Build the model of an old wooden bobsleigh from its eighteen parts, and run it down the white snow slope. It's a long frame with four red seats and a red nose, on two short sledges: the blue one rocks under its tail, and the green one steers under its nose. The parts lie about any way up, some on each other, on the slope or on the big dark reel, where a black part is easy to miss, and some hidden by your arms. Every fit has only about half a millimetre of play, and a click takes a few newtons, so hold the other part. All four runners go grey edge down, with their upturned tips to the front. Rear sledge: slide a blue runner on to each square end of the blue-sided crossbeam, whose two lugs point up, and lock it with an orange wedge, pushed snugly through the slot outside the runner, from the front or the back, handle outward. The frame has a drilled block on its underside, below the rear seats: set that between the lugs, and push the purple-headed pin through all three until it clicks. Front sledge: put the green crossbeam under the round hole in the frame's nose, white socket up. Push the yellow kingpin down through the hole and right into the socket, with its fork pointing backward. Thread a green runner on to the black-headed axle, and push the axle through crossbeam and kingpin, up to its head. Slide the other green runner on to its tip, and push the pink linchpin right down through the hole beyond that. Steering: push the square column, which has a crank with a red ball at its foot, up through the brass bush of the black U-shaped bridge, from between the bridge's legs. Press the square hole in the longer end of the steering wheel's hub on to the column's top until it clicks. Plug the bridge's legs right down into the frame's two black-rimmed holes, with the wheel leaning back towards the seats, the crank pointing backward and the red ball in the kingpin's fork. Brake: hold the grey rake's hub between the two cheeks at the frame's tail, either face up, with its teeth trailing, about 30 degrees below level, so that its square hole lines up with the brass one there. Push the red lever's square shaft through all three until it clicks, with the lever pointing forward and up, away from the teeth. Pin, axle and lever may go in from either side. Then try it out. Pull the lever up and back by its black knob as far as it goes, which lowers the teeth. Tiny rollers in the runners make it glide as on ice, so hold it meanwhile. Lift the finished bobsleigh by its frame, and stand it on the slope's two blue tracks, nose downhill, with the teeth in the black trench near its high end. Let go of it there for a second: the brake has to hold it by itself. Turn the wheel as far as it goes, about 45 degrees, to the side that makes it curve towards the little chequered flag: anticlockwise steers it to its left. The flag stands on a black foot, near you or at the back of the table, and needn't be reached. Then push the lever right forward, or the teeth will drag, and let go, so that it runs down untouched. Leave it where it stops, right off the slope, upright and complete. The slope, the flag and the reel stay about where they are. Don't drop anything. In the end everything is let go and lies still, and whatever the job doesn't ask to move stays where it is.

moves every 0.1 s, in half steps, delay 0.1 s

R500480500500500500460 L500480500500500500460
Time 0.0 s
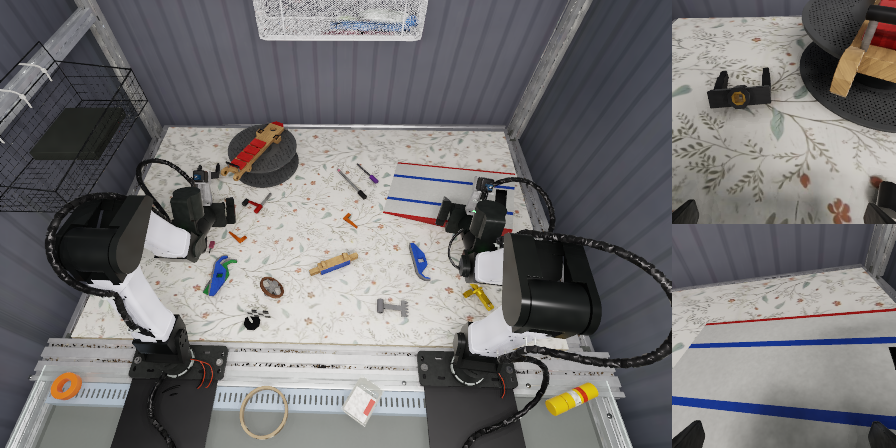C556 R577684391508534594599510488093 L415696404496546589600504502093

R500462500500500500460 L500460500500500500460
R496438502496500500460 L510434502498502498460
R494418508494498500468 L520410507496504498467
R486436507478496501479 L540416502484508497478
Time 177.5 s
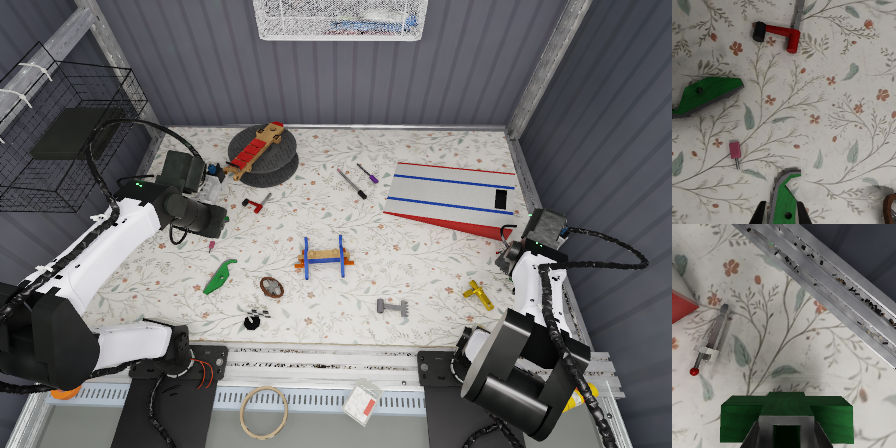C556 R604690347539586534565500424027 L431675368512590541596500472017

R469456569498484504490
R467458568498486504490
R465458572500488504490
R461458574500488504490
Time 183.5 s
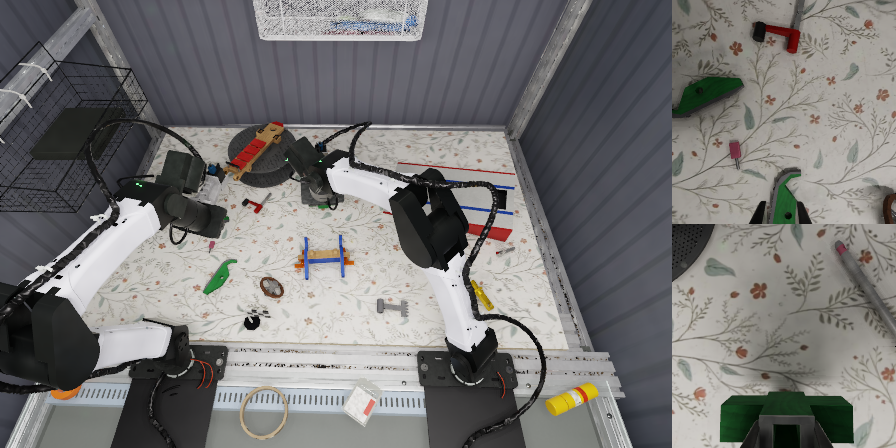C556 R489691402496586550600501506028 L431675368512590541596500472017

R496516498
R496516496
R496514496
R496508498
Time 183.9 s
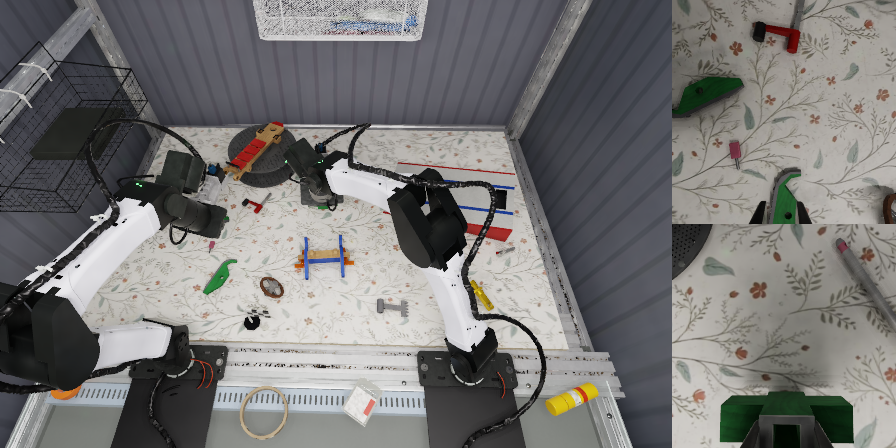C556 R488692402497587550600501505028 L431675368512590541596500472017

hold
hold
hold
hold
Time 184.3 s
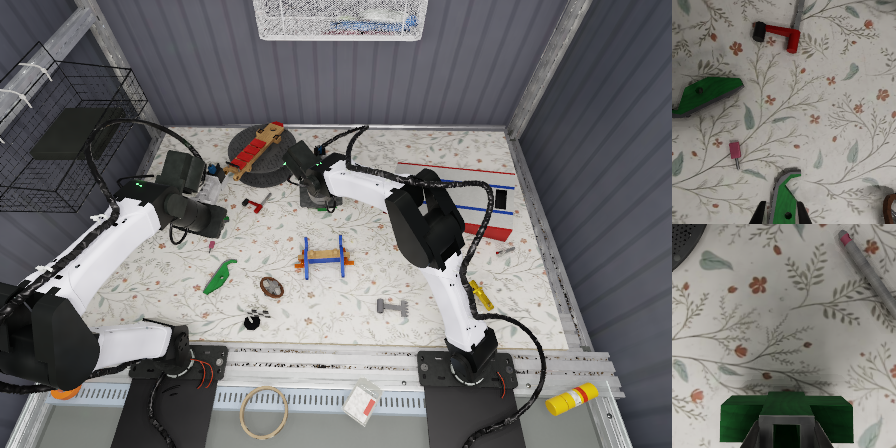C556 R488693401497587550600501504028 L431675368512590541596500472017

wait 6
R500504502
R500508502
R500514502
R500518502
R502524500
R504522498
R506522496
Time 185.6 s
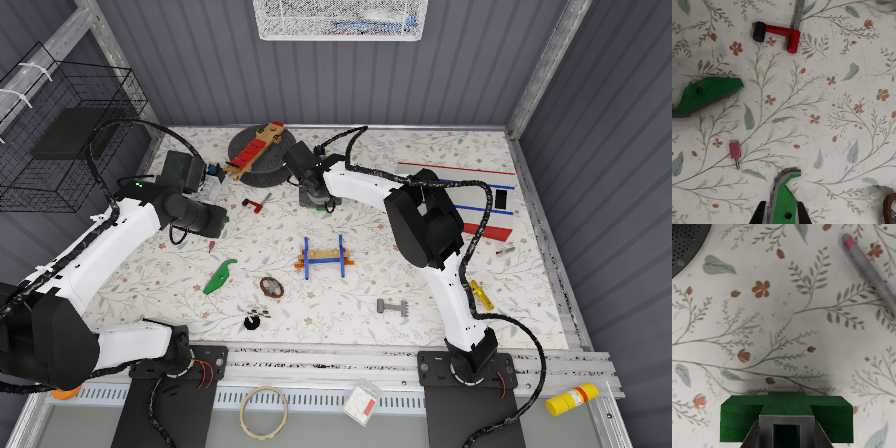C556 R487694402496586551600502504028 L431675368512590541596500472017

R506518496
R506518494
R506518494
R508518494
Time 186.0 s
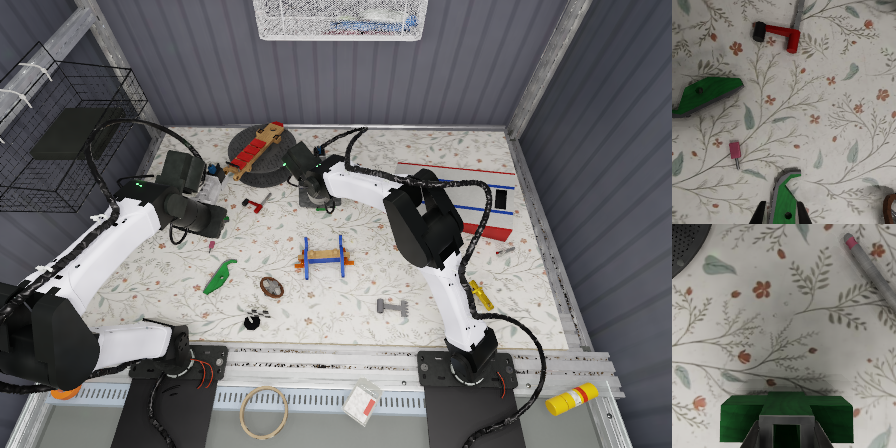C556 R487694402496586551600502504028 L431675368512590541596500472017

R506514494
R504508498
hold
R502504500
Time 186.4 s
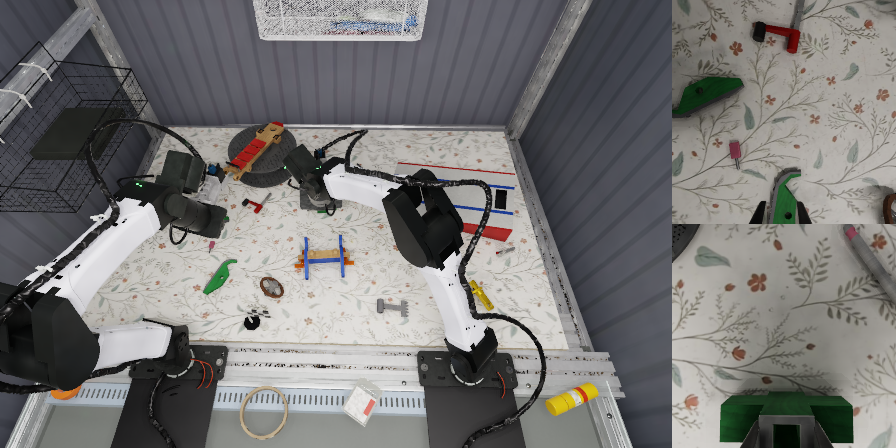C556 R488696402497586550600501504028 L431675368512590541596500472017

R502504498
R502504498
hold
R502504498
R502504498
R502504498
R502504498
R502504498
R502504498498500500523
R502504498498500500523
R500502498498498500520
R496496500
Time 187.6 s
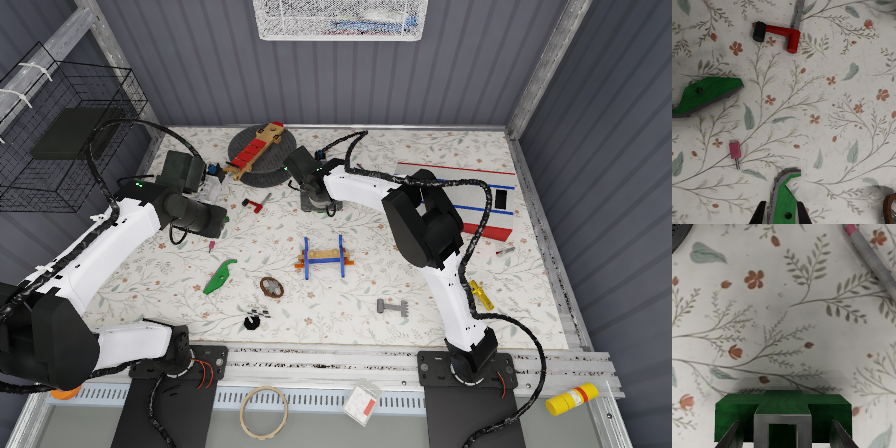C556 R488697401497587550600501504049 L431675368512590541596500472017

R496496500
R496496500
R496496498
R496496498
R496496500
R496496500
R496496500
R496496500
R498496500
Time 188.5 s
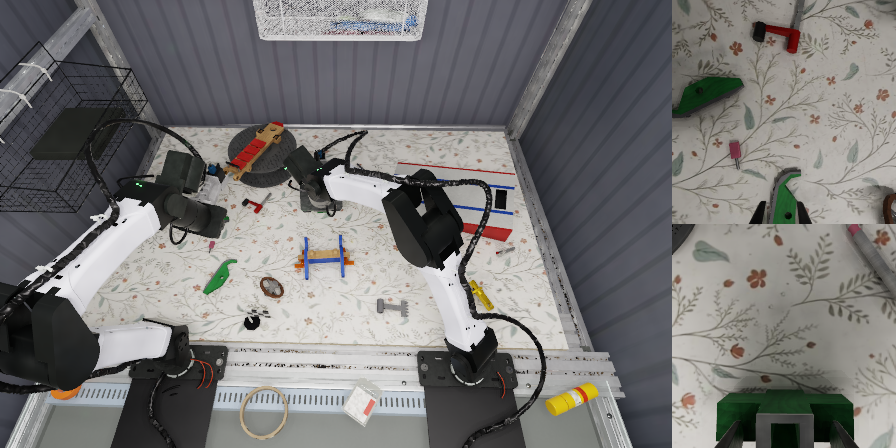C556 R488697401497587550600501505049 L431675368512590541596500472017

hold
hold
hold
R502486494 L500500500500500500540
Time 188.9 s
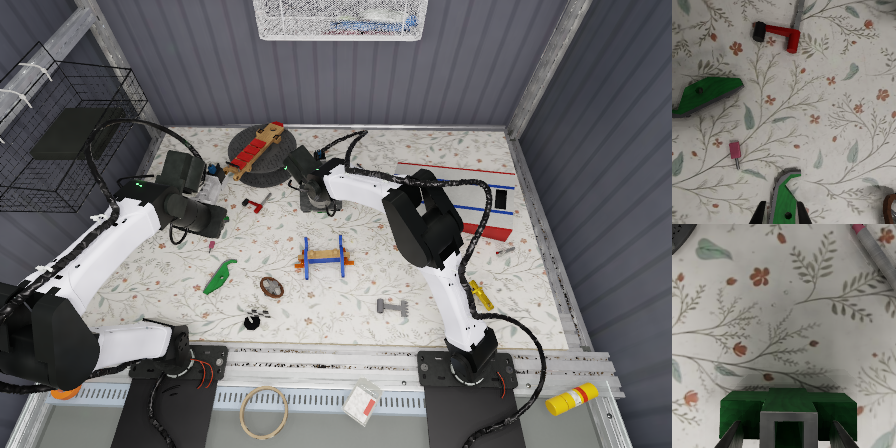C556 R487697401496587549600501506049 L431675368512590541596500472017

R503474488 L498500500500500500540
R509450476 L498498502500500500532
R514428463502502498500 L496498504500500500512
R541426468498502492500 L499490518502500500506
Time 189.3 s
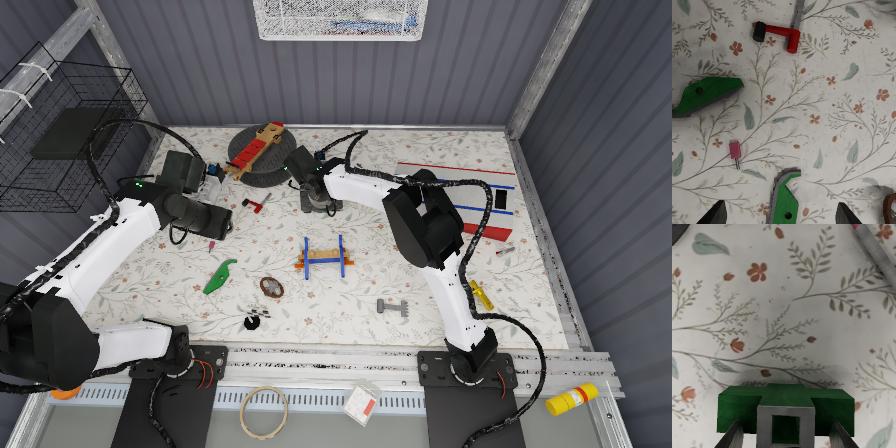C556 R488696400497588547600500506049 L431675368512590541596500472064

R565432481497500488500 L505482532504502498500
R588450494495500484500 L510474546506504496500
R574466499497500486500 L510474540506504496500
R584476494493498484500 L508472544508504496500
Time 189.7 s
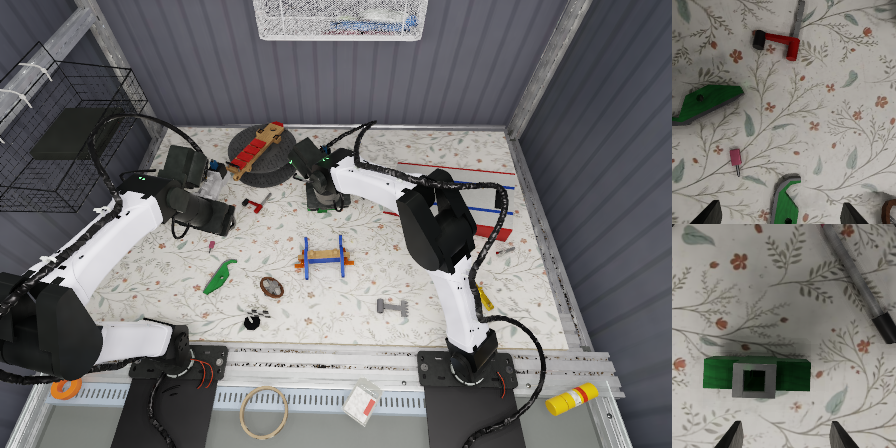C556 R493690396500589545600496507049 L431674370513590541596499472067

R585480486489494482500 L508470550508506496500
R597478482487492479500 L511466560510506496500
R579476486491494484500 L508472550510506496500
R583476482489494484500 L508472550510506496500
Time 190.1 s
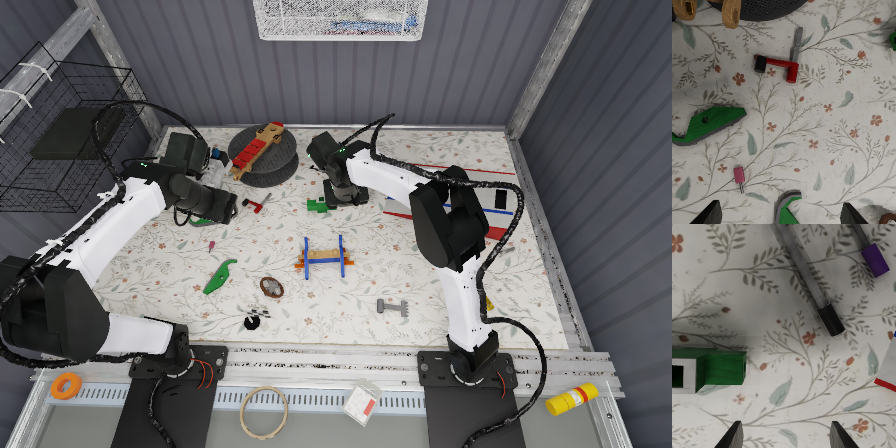C556 R507689397508592538599488508049 L433671377514589542595499470067

R585478474487492485500 L508472554510506496500
R595480470483490481500 L511468566512506493500
R579480474487492485500 L508474554510506494500
R579480470485492485500 L506474554510506496500
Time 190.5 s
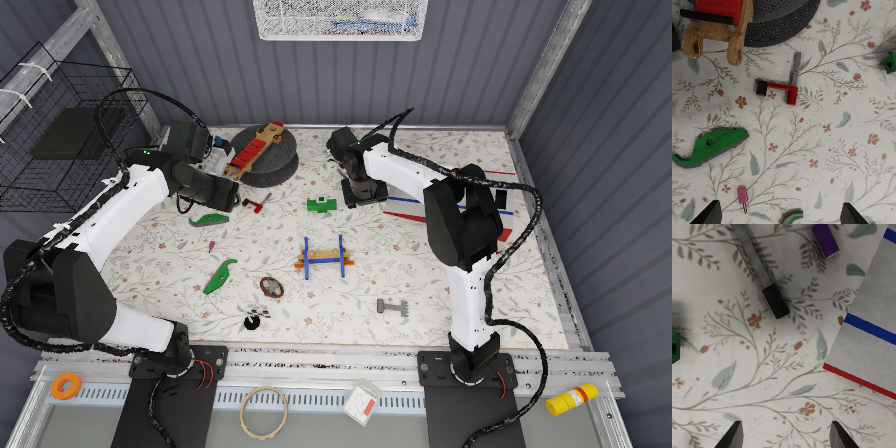C556 R517688395513594532598483512049 L434669383516588544595498469067

R582484460481490485500 L507474558512506495500
R592486454477490485500 L509472566512506495500
R578484462483492487500 L506478554512506495500
R576484457481490489500 L507480556512506495500
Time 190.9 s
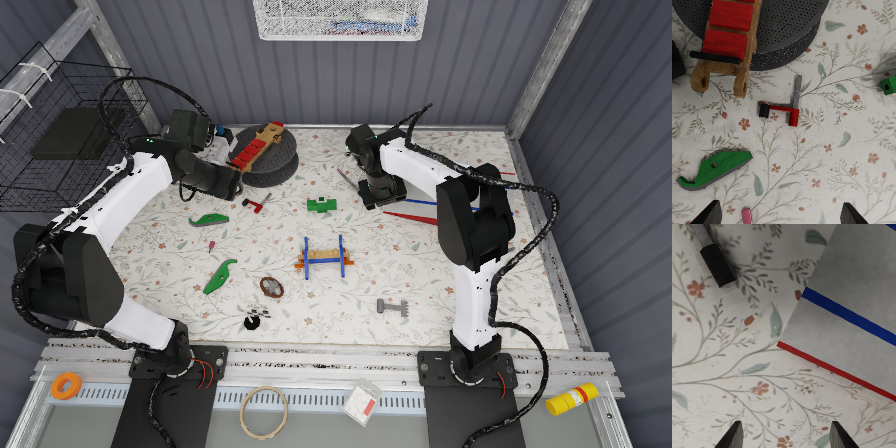C556 R531688392518596522596478517049 L435667391518587546594498467067

R578488450479488489500 L507480562512506493500
R587488442475488489500 L507478574514506493500
R574488451480492491500 L505480562512506495500
R570488445478490491500 L505484560514506495500
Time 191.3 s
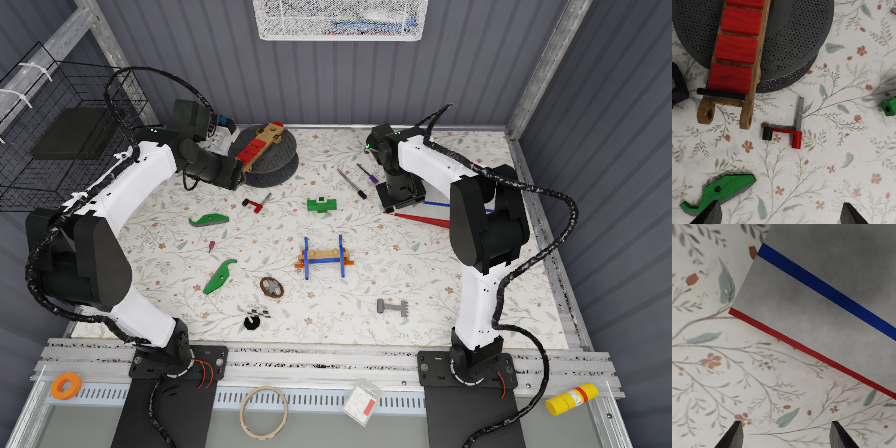C556 R542687387521597514595476522049 L435666398520586548594497466067

R569492437476488493500 L505484564514508495500
R579494426472488491500 L505486574516508495500
R567492439478490493500 L505486564514506495500
R563492435476490495500 L503490562514508495500
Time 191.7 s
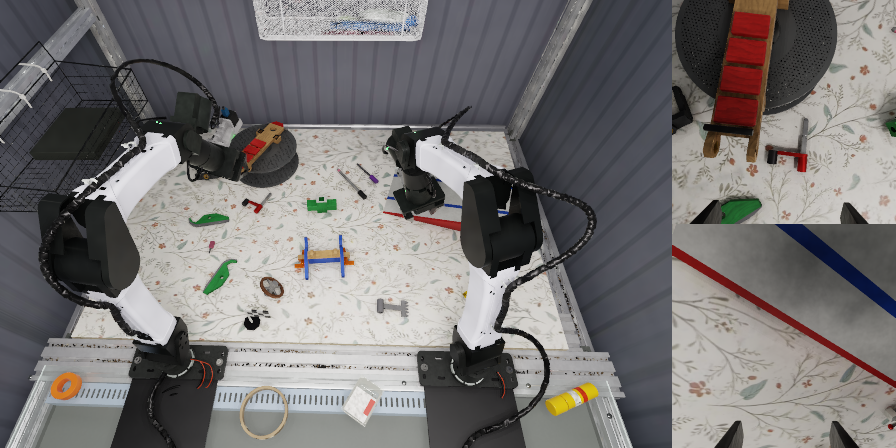C556 R550687382523597505593477527049 L436666404521584550593497464067

R561494427472488497500 L503490566514508495500
R570496415468488497500 L502492578516508495500
R559494427474490497500 L503492566516506495500
R553494422472488499500 L503496566516508495500
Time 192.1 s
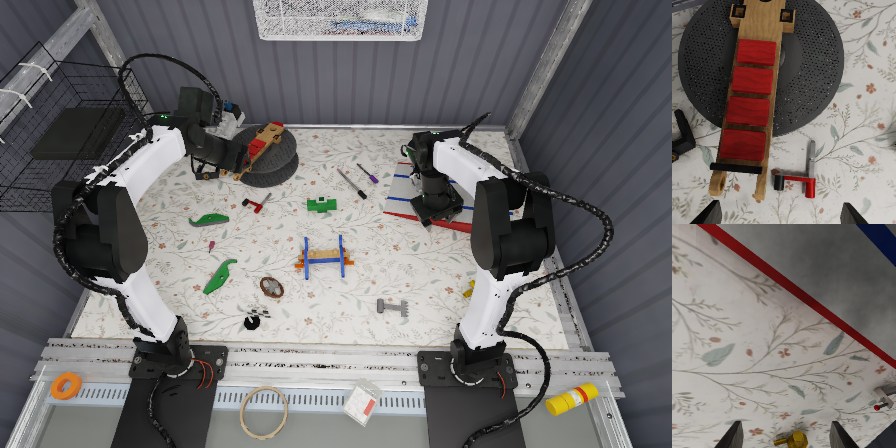C556 R561688374524597493592480533049 L436668413523582552592498462067

R550498414470488503500 L501498570516508495500
R558500401464488506500 L500500582518508495500
R548498416470490503500 L499500566516508495500
R540500414470488505500 L501506566516508495500
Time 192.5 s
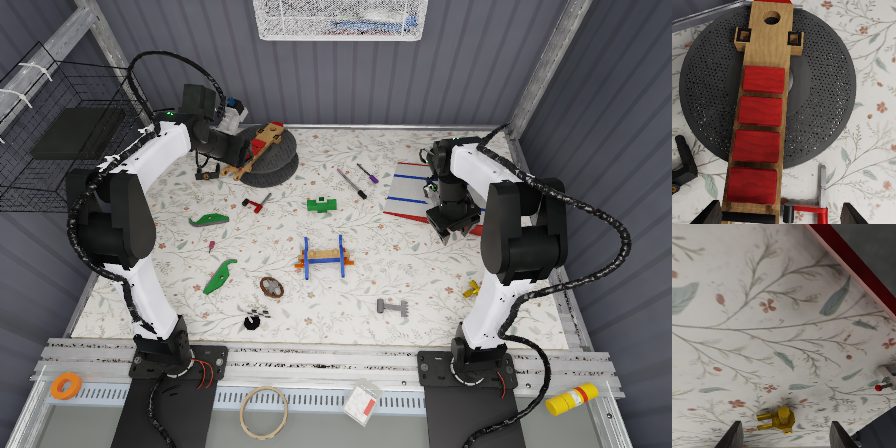C556 R568689366522596484592485537049 L436670420525581554592498460067

R534504412470488507500 L501504568518508495500
R534506408470488507500 L501506572518508495500
R529500425476492505500 L501502558516506497500
R517506439482492505500 L504502548514506497500
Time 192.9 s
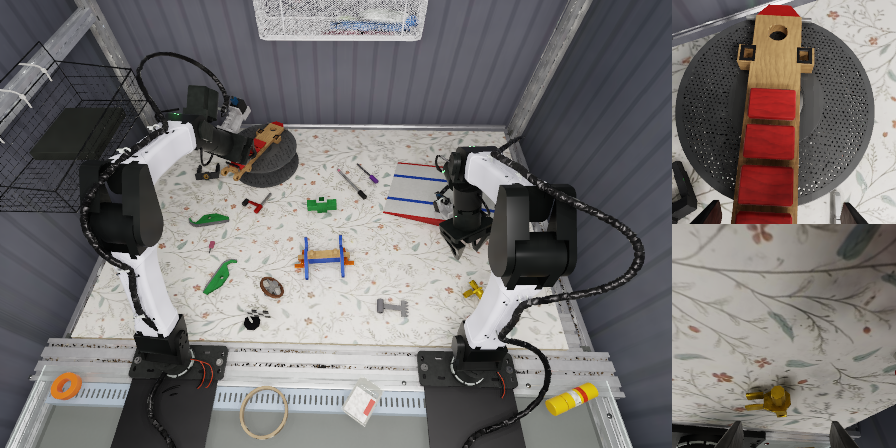C556 R575691356519594473591494542049 L436675428527579555591498458067

R512512447484492503500 L508500544514506497500
R512516451486494503500 L508502544514506497500
R510516459490496500500 L510506540512506497500
R510512465492496500500 L510504536512506495500
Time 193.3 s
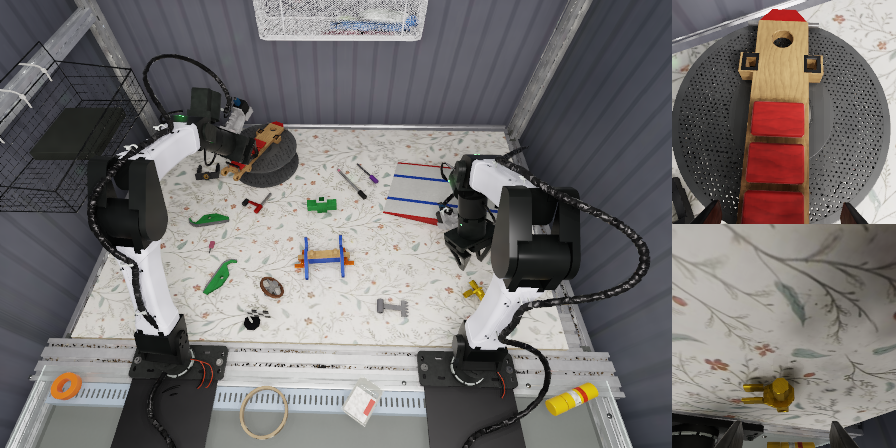C556 R576693350518593468590498544049 L437678432527578557591499458067

R507506472494496500500 L509494532512506495500
R507506474494498500500 L509492530512506495500
R507508474 L509496528510504498500
R507512470494498498500 L509502528510504498500
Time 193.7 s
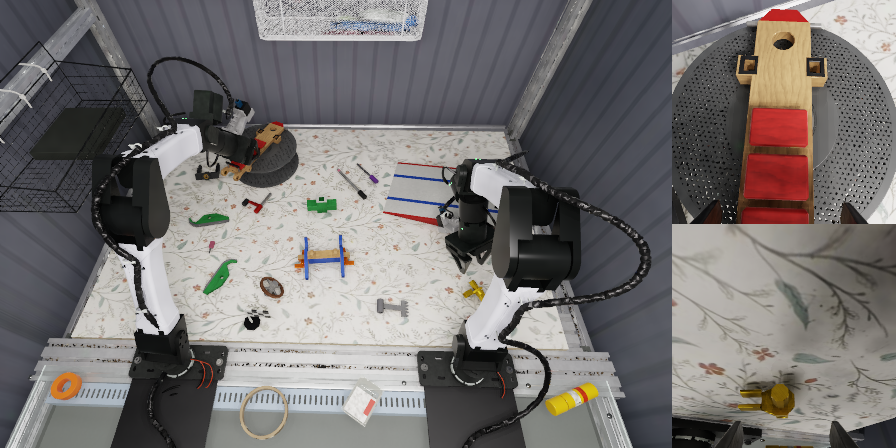C556 R577695350518593468589499545049 L437680433528577557590499457067

R505512470494498498500 L509504526508504498500
R505508474494498498500 L505498524508504498500
R505502478 L505494522508504498500
R505498478494498498500 L505490520508504498500
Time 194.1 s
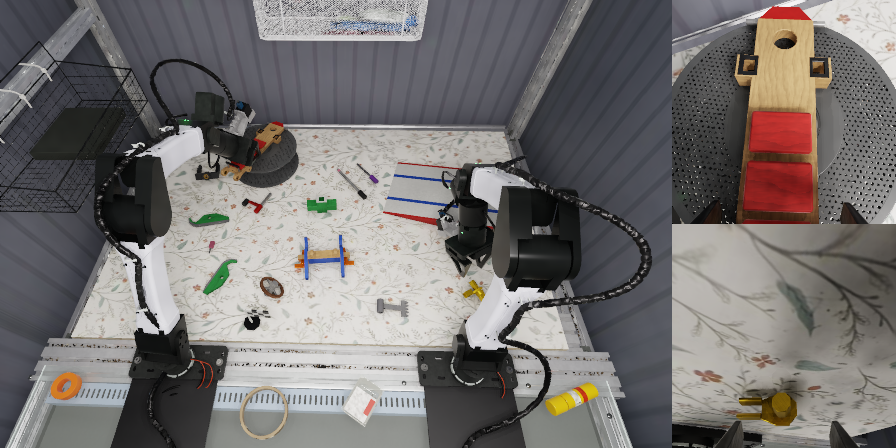C556 R577697349517593467589499545049 L437682434528577557590499457067

R505498476494498498500 L505488520508504498500
R505498474492498500500 L505490520508504498500
R505498474492498500500 L505490520508504498500
R503496478494500500500 L505492516508504498500
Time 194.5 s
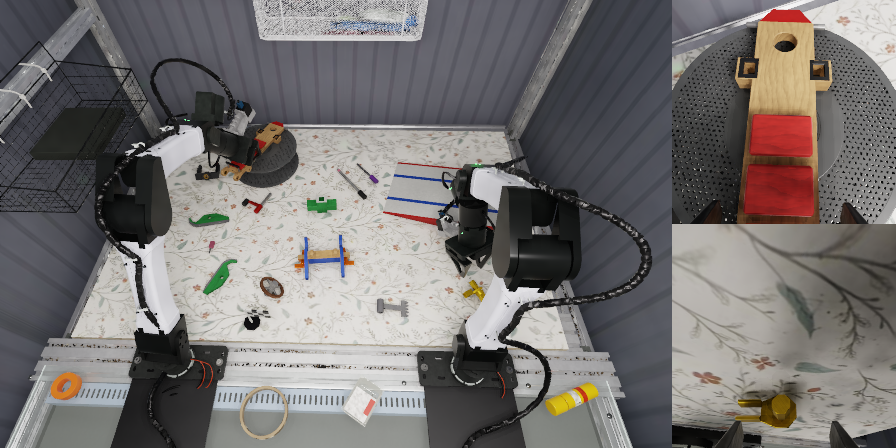C556 R577697348517593467589499545049 L438682435529576558590499457067

R501494482 L502494510
R501494486 L502496506
R502496490
R502498492
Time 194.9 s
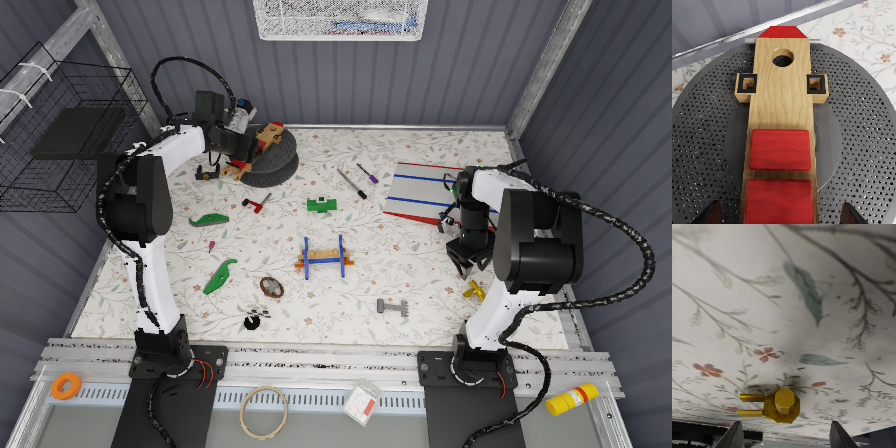C556 R577697346517593467589500545049 L438681437530574560589500455067

R500500496
hold
hold
hold
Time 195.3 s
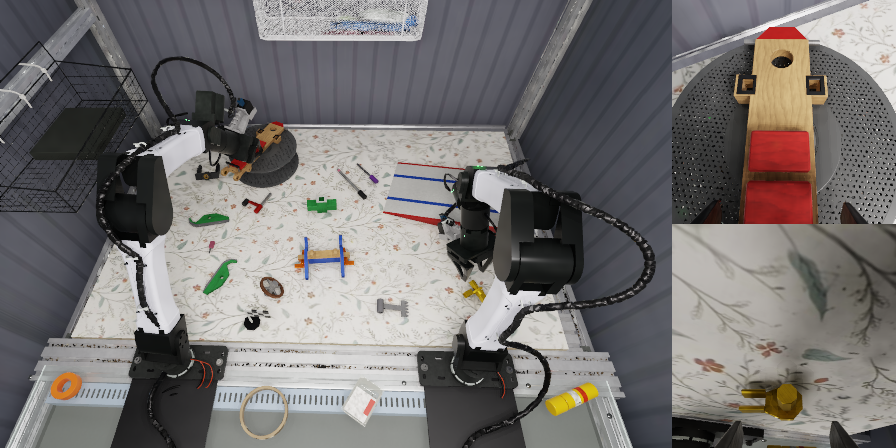C556 R577697346517592466589500545049 L439681437531574560589500455067

R500502500500500498472
R500502500500500498472
R502510496500498498486 L502508506
R506520492 L505516512498498500500
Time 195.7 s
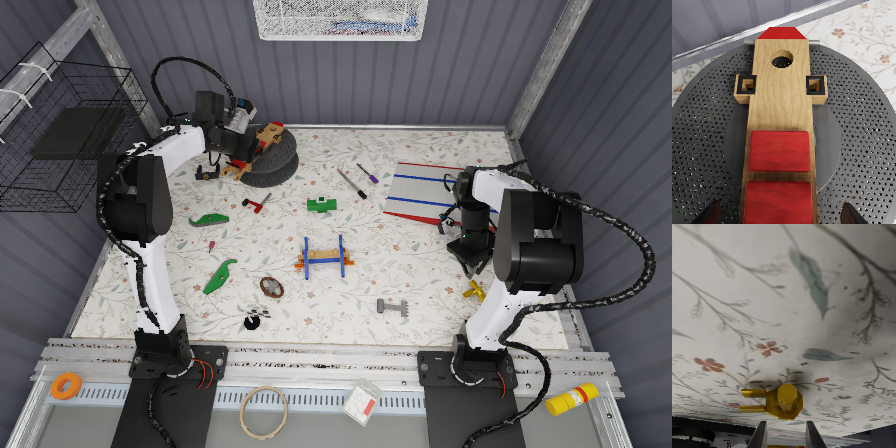C556 R577697345517592465589501545022 L439681437531574560589500455067

R506518496 L505516514
R504512506506498500500 L500512510
R505512514510498500500 L500508508
R506518510508498500500 L503506512
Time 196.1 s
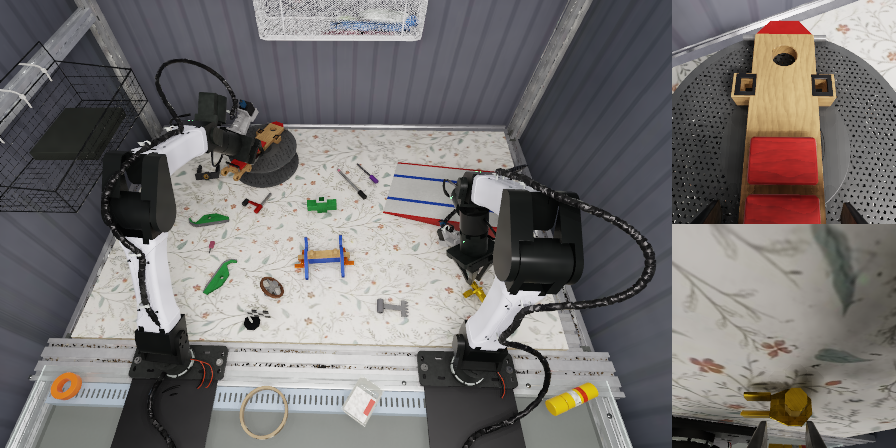C556 R578699343517591463589501545022 L439684439530575559589499455067

R506514510508500500500 L502506510
R507514512508500500500 L502510510
R507516512508500500500 L504510508
R504516510508498500500 L504508510
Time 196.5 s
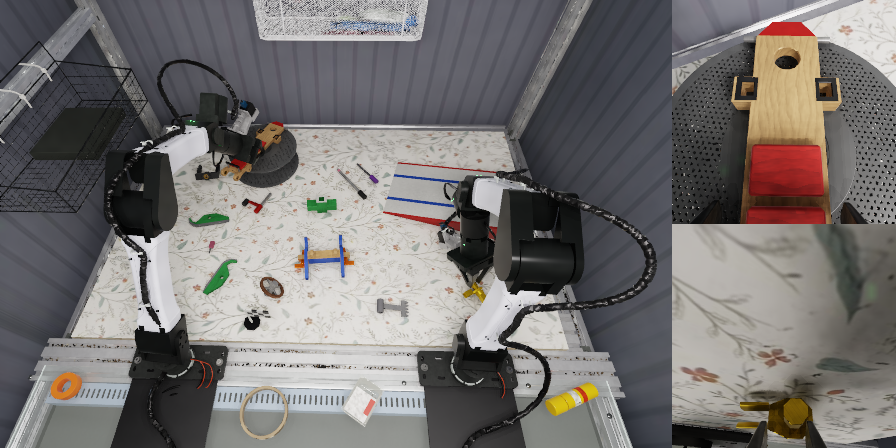C556 R578701342517591463589501545022 L439685440530575559589499455067

R504518510506498500500 L504510510
R506518510506498500500 L507510512
R507514512506498498500 L506508508
R505512512506498498500 L506504506
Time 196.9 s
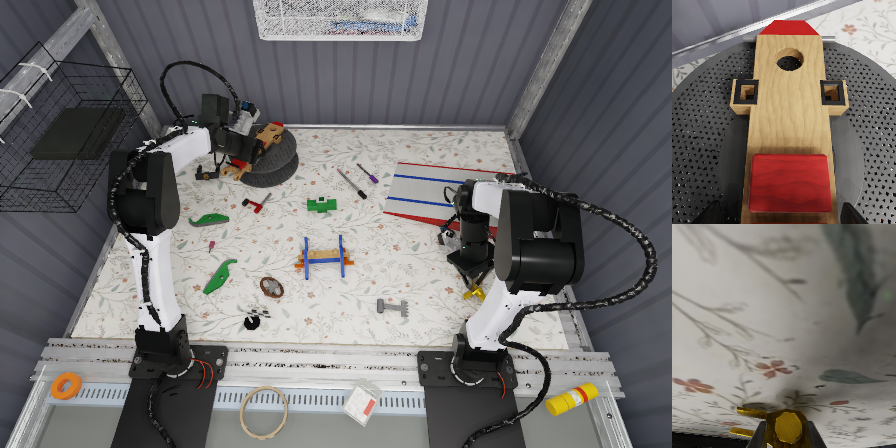C556 R578703341517592464589501545022 L439687442531575559589499455067

R505510512 L504500502
R503508512
R502508510
R503506512
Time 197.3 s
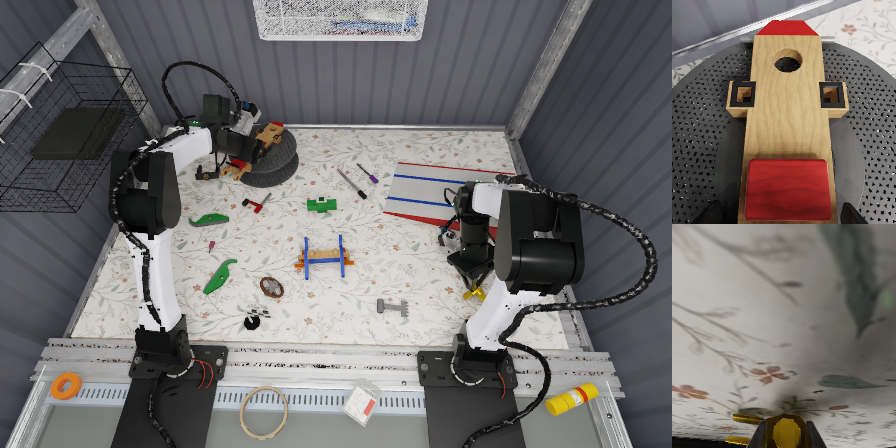C556 R579703341518592465589500546022 L440687442531575559589499455067

R502506510
R500504506
R500502502
hold
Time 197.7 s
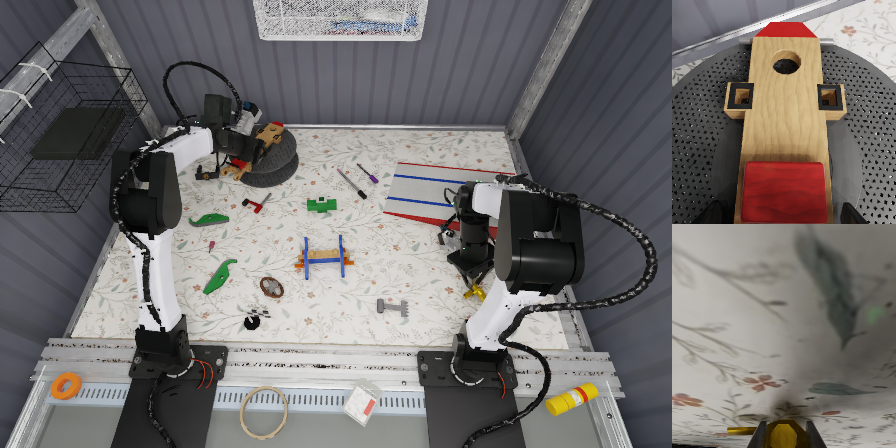C556 R579704343518593467589499546022 L440687442530575559590499455067

hold
hold
hold
R500502498498500500478 L500500500500500500460
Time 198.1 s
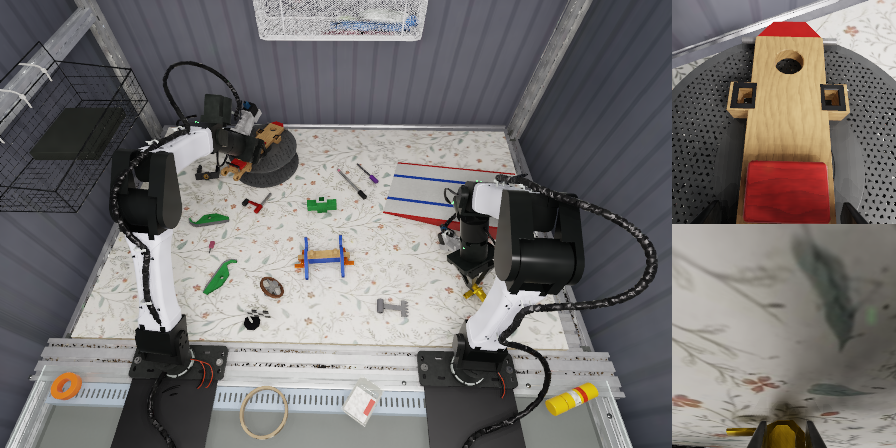C556 R579704343518593467589499546022 L440687442530575559590499456067

R500502498498502500478 L500500500500500500460
R500502498498502502489 L500500500500500500460
R500500500498500500489 L500500500500500500460
R500500500500500500489 L500500500500500500460
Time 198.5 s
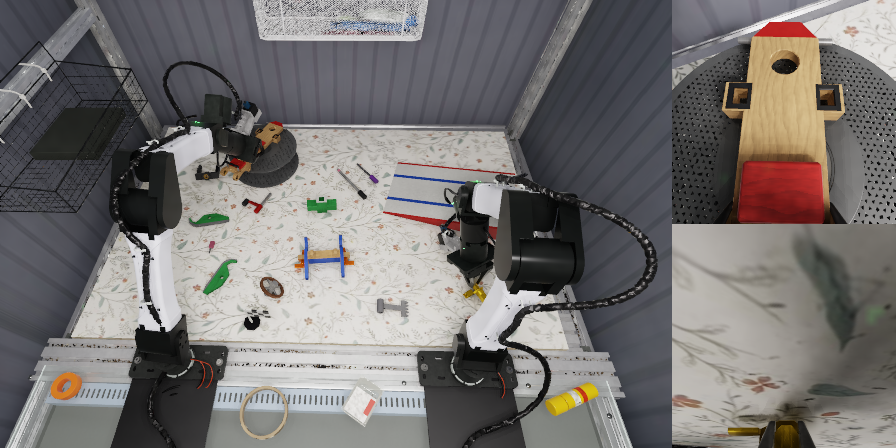C556 R579704343518593467589499546012 L440687442530575560590499456048

L500500500500500500460
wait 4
R500486500 L500486500
R500472500 L500472500
R487460515502498508490 L514458491498498498490
R475448531507494514490 L527450483496496498490
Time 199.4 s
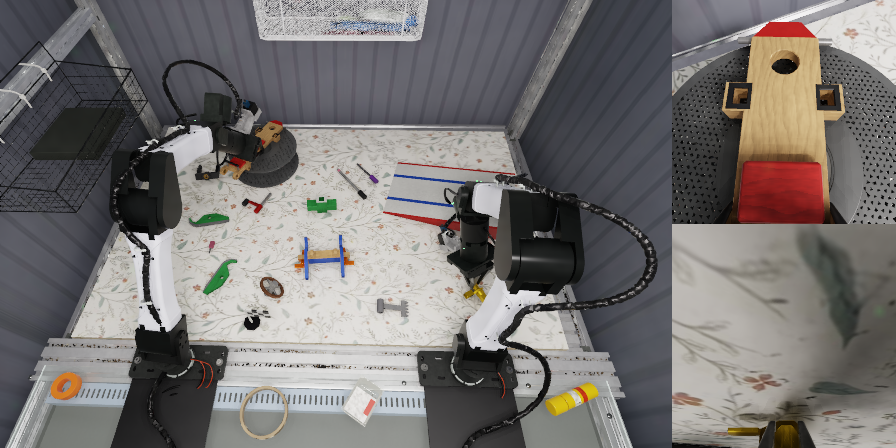C556 R579704343518592466589499546012 L440686442529575560590500456048

R458446552513490523490 L547450466494492496490
R445448559513486531490 L558444455494488496490
R446460546511486530490 L546440460498488496490
R440464547511484532490 L542432458500486496490
